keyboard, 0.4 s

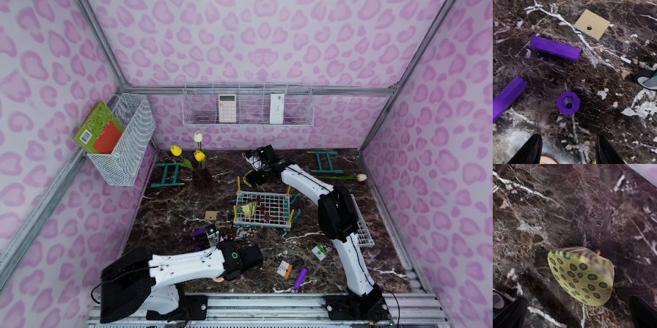R 35 793 583, -37 80 47, 75 -4 66, 89. L -112 802 254, -32 77 56, 87 0 49, 46. Camera 886, -1 77 63, 100 1 0

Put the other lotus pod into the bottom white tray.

R> f1 L> x1
